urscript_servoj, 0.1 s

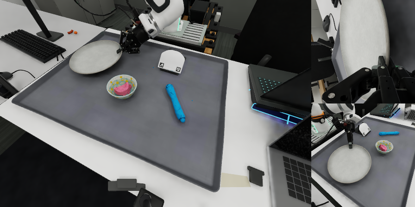R joints -5 11 12 -152 -112 127 70, 463 -88 52, 52 -66 -54, -33 42 -84, 8. Camera 900 303 421, -51 -22 -83, -42 91 2
servoj([-0.0858, 0.1952, 0.2008, -2.6606, -1.9512, 2.2226, 1.2260])
rq_move(232)

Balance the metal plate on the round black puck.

servoj([-0.0789, 0.2162, 0.2050, -2.6599, -1.9494, 2.2010, 1.2416])
rq_move(255)
